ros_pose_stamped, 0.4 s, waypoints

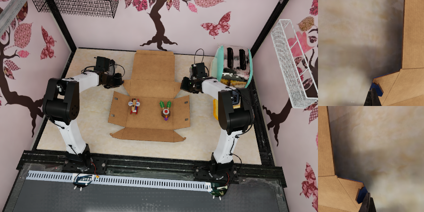R 445 -157 59, 50 34 -80, -1 -92 -39, 0. L 446 201 60, 49 -36 -80, -1 -91 40, 0. Camera -184 -35 915, 50 1 -87, 6 -100 2
right_pose: {position: {x: 0.4454, y: -0.1566, z: 0.0594}, orientation: {x: -0.947, y: 0.056, z: -0.251, w: 0.193}}
right_gripper: {position: 0.0000}
left_pose: {position: {x: 0.4461, y: 0.2008, z: 0.0596}, orientation: {x: 0.947, y: 0.046, z: 0.247, w: 0.201}}
left_gripper: {position: 0.0000}

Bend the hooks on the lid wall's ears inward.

right_pose: {position: {x: 0.4488, y: -0.1540, z: 0.0643}, orientation: {x: -0.945, y: 0.054, z: -0.256, w: 0.195}}
left_pose: {position: {x: 0.4471, y: 0.2017, z: 0.0647}, orientation: {x: 0.945, y: 0.055, z: 0.253, w: 0.200}}
